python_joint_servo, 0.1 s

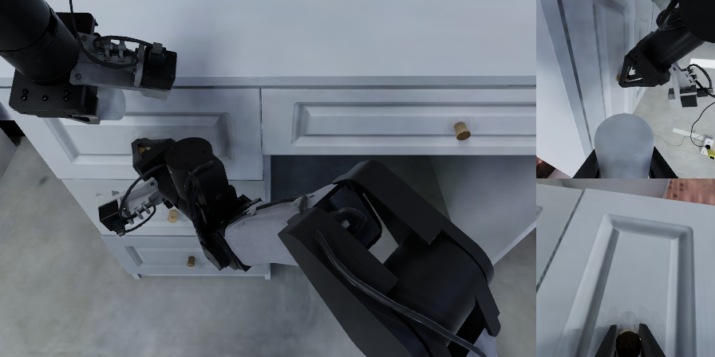R joints 45 133 80 46 0 -98, 447 221 -134, 71 70 -14, 1 19 98, 21. L joints -2 100 116 -82 -1 88, 383 223 26, 39 2 -92, -92 0 -39, 40. Camera 48 14 321, 60 1 -80, 1 -100 0
right.servo_j([0.787, 2.320, 1.393, 0.798, 0.003, -1.713])
right.gripper.move(0.021)
left.servo_j([-0.039, 1.746, 2.019, -1.437, -0.024, 1.531])
left.gripper.move(0.040)

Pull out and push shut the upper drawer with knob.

right.servo_j([0.813, 2.287, 1.337, 0.819, 0.026, -1.710])
right.gripper.move(0.000)
left.gripper.move(0.000)
